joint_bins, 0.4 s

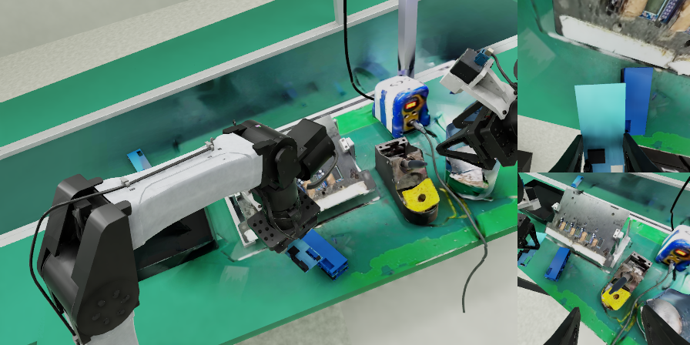R joints 68 49 47 -39 26 20, 169 -185 237, 66 47 -58, 58 -82 0, 60. L joints -61 109 87 -67 -6 -80, 193 93 104, 11 3 -99, 32 -95 1, 38. Camera -216 128 710, 70 -4 -72, -28 -93 -23

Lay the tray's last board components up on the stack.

128 128 128 128 128 128 163 125 154 154 129 126 128 74
